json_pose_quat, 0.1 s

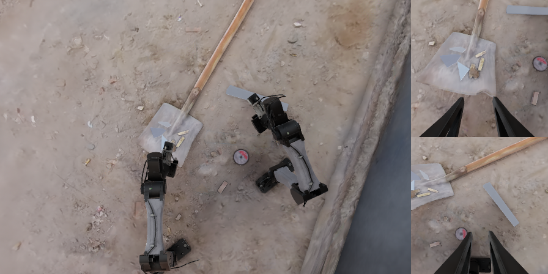R 273 -357 272, 49 1 -87, 0 -100 -1, 30. L 355 36 190, 30 -44 -85, -80 -60 3, 52. Camera 202 -43 1484, 10 -8 -99, -60 -80 0
{"right": {"position": [0.273, -0.357, 0.272], "rotation": [0.004, -0.967, 0.000, -0.253], "gripper": 0.030}, "left": {"position": [0.355, 0.036, 0.190], "rotation": [0.134, 0.863, -0.424, 0.242], "gripper": 0.052}}

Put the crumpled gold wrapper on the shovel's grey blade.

{"right": {"rotation": [0.004, -0.967, 0.001, -0.254]}, "left": {"position": [0.354, 0.039, 0.187], "rotation": [0.133, 0.863, -0.426, 0.236], "gripper": 0.053}}
